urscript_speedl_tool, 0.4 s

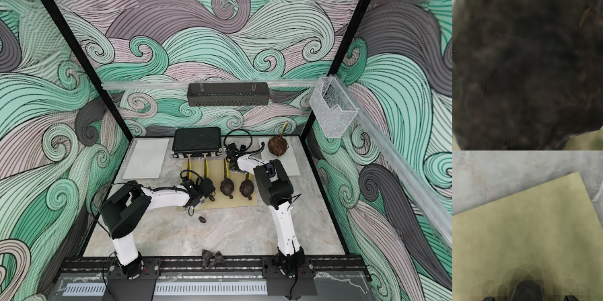R 70 860 616, 15 85 51, 96 -1 -27, 41. L -181 861 421, -24 85 47, 90 1 44, 37. Camera 880, -1 76 65, 100 1 0

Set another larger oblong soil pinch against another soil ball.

speedl(in_tool([0.000, 0.001, -0.002, 0.00, 0.01, 0.00]), a=5) # right
rq_move(155) # right
speedl(in_tool([0.000, 0.000, -0.001, 0.00, 0.00, 0.00]), a=5) # left
rq_move(149) # left
